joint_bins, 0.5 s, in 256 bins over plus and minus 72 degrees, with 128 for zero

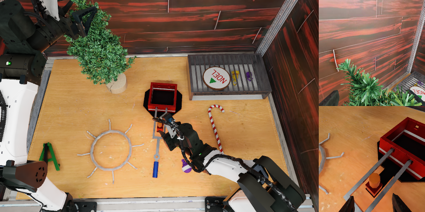R joints 43 86 27 26 0 0, 301 -64 93, 66 53 -53, 63 -78 0, 48. L joints -5 103 123 -19 31 -1, 497 161 533, 80 -60 0, -60 -80 0, 77. Camera -20 -46 924, 46 0 -89, -2 -100 -2

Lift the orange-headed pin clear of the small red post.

127 143 133 139 127 128 133 128 128 128 128 128 128 101
